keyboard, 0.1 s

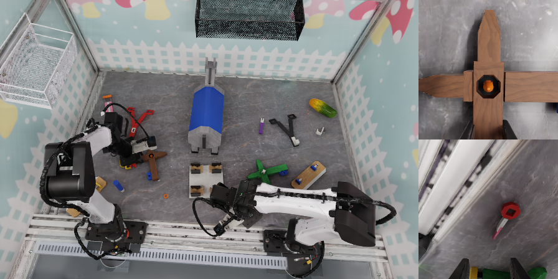R 134 885 216, 14 98 12, -59 -2 81, 38. L -258 923 436, 36 93 10, 26 0 -97, 23. Camera 944, 1 87 49, 100 -1 0

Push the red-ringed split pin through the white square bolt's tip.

R> a12 w1 i1 e4 l1 L> x23
